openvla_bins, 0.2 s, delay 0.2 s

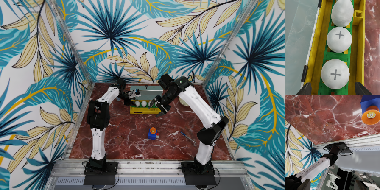R 62 98 693, -58 65 49, 70 70 -11, 58. L -64 55 964, 63 40 67, 14 79 -60, 58. Camera 889, 1 -62 -78

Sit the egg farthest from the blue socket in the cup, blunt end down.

128 128 128 128 128 128 163 131 130 130 128 128 128 162
